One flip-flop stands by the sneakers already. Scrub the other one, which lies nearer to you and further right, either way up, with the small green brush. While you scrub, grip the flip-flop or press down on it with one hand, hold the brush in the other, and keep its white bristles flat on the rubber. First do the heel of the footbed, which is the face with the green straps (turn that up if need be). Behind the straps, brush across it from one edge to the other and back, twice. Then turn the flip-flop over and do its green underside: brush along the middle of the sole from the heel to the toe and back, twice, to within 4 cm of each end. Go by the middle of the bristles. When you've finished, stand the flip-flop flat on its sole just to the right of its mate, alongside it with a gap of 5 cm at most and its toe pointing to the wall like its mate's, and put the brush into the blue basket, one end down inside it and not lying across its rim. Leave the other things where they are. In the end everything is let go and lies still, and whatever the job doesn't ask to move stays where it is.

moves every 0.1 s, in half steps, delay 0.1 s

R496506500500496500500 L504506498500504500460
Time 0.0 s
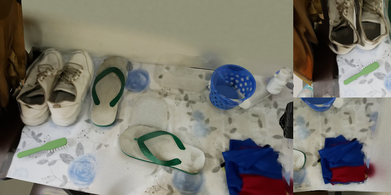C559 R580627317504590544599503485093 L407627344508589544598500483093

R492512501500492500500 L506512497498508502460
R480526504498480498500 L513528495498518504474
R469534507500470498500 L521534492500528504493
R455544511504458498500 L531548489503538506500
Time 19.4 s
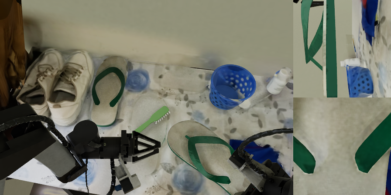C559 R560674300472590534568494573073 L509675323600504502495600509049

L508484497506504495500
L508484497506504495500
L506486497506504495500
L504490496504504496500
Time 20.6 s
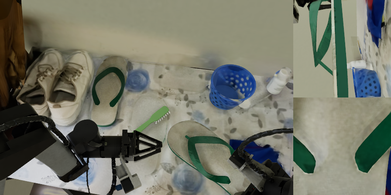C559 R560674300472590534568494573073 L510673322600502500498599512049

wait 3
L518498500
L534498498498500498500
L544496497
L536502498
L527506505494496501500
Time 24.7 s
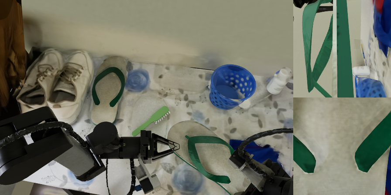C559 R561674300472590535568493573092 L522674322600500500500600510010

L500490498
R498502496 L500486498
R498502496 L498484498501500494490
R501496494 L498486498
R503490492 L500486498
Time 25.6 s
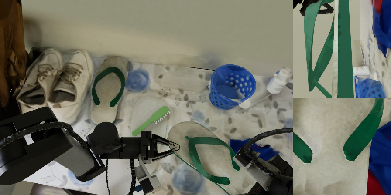C559 R564667300474589538570491571092 L522673322600499500501599510010

R476464505475498511500
R466480520465500514500
R454492537459508514500
R457496547459516510500
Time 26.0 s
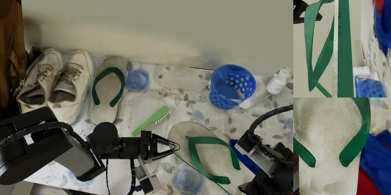C559 R559661305468591527568502573093 L522673322600498500502599510010

R461496552462526504500
R464496554464532500500
R466496556467538495460
R466498556469540495460
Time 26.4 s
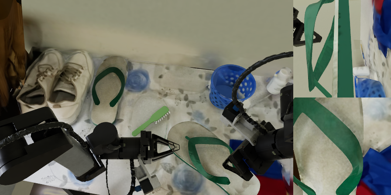C559 R552659317467593517574514565074 L521673322600499500501600510010

R468498556473544493475
R468498558475546493494
R468500560477548492500
R468500562479550492500
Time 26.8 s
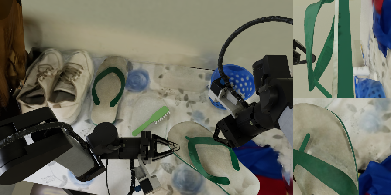C559 R546657327470594515584519551049 L521673322600499500501600510010

R468502562481552492500
R468500562483554492500
R468502562487556493500
R469502564489558493500
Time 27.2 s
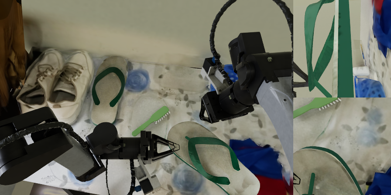C559 R539655340474595516594521527049 L521673322600499500501600510010

R469504564491558495500
R467504568491558495500
R469508564492560497500
R468514560492560497500
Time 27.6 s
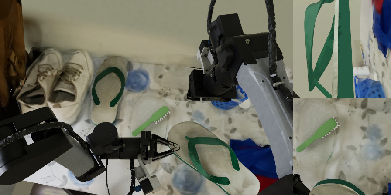C559 R533653350477595521597522505049 L521673322600499500501600510010

R469530546489560495500
R468544536485560494500
R466564522481558492500
R467576512477558490500
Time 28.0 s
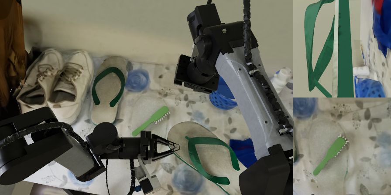C559 R526655358481595523595524478049 L521673322600499500501600510010

R468586505477558488500
R468586505478558486500
R470582503482556484500
R474572503486550483500
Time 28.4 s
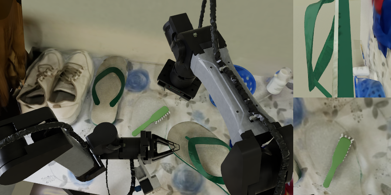C559 R519666359488598516586519453049 L521673322600499500501600510010

R482562502488544483500
R494542501492532485500
R500538500494526485500
R502538498494522485500
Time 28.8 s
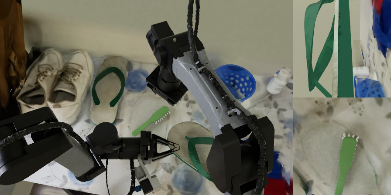C559 R514673360492599513576514436049 L521673322600499500501600510010

R498540500494520485500
R498542498494516485500
R500540496494514485500
R504534496494512485500
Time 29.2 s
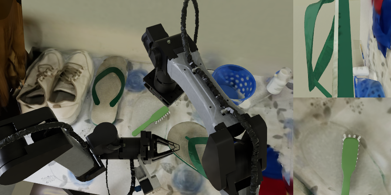C559 R512676360495599512569512429049 L521673322600499500501600510010

R504532498497510486500
R502534498496510484500
R502534496496510484500
R504532496496506484500
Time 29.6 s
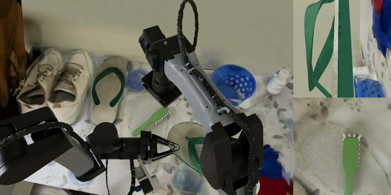C559 R511677360496599512566512426049 L521673322600499500501600510010

R508528495497504486500
R510524497497502486500
R510522497497502486500
R510522497497500486500
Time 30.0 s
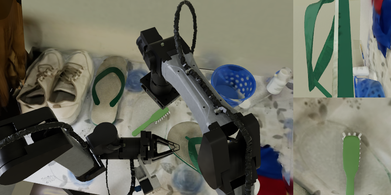C559 R510679360497599512565511424049 L521673322600499500501600510010

R510520495497500488500
R507512493497500492500
R506506495
R506504495
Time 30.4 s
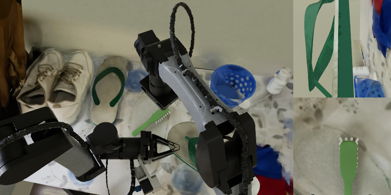C559 R511681360501599511565508424049 L521673322600499500501600510010

R504504496
R502504496
R502504496
R500504496
hold
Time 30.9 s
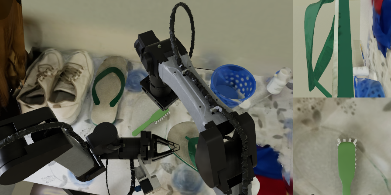C559 R512681360502599511565507424049 L521673322600499500501600510010

hold
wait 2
R498526498498500498500
R498548498496500498500
R496554500496500498500
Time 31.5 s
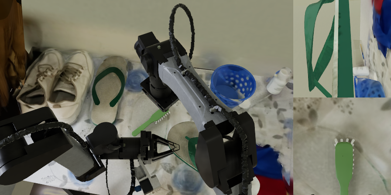C559 R512683359503600509565505424049 L521673322600499500501600510010

R493554509498500498500
R491546513500500500500
R491540511
R493532509500498500500
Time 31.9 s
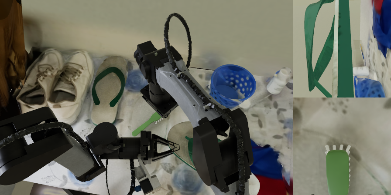C559 R512691358505600505565501424049 L521673322600499500501600510010

R495526511
R493524511
R493522513
R495522511502500502500
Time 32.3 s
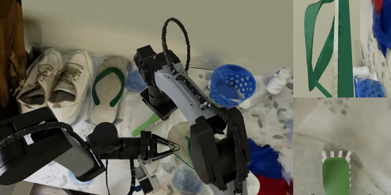C559 R512695358505600504565499424049 L521673322600499500501600510010

R497518508
R497520506
R497518506500500500500
R497516506
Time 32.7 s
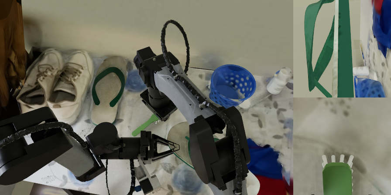C559 R512697358505600504565499424049 L521673322600499500501600510010

R497512508
R497504510
R495500511
R495500511
